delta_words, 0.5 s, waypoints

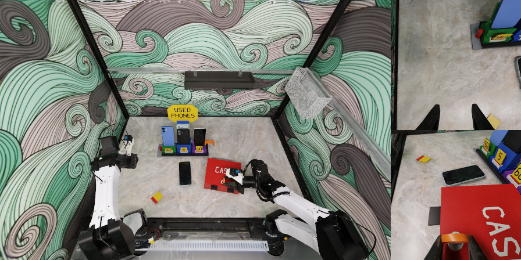R 161 789 314, -85 48 23, 25 -2 97, 30. L -303 701 385, 3 85 53, 100 0 -6, 40. Camera 894, 1 77 64, 100 -1 0

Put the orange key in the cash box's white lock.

R up 1 away 3 ccw 8 close 3 L right 0 tipaway 0
